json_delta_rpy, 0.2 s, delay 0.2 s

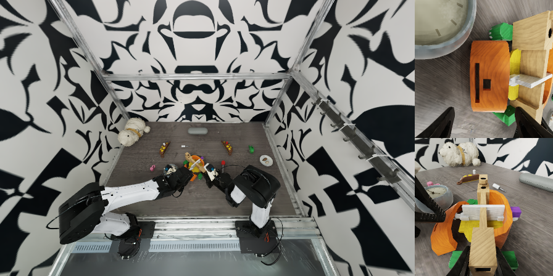R 284 -46 58, 67 69 -27, 72 -70 1, 26. L 251 56 54, 57 -24 -79, 56 -59 58, 69. Camera -54 -57 801, 63 -1 -78, -1 -100 1

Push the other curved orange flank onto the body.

{"right": {"grip": 0.00}, "left": {"position": {"x": -0.3, "y": -0.3, "z": 0.1}, "rotation": {"roll": -0.1, "pitch": -0.2, "yaw": -0.1}, "grip": 0.77}}
